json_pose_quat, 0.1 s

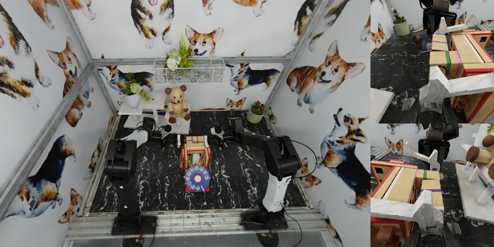R 386 -62 143, 5 97 -25, 99 0 17, 26. L 395 106 142, 6 -95 -30, -100 -4 -7, 26. Camera -130 71 884, 65 -2 -76, -3 -100 0
{"right": {"position": [0.386, -0.062, 0.143], "rotation": [0.384, -0.522, -0.593, -0.479], "gripper": 0.026}, "left": {"position": [0.395, 0.106, 0.142], "rotation": [0.387, 0.569, -0.573, 0.445], "gripper": 0.026}}

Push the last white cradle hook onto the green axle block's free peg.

{"right": {"gripper": 0.000}, "left": {"position": [0.392, 0.099, 0.154], "rotation": [0.399, 0.546, -0.576, 0.458], "gripper": 0.000}}
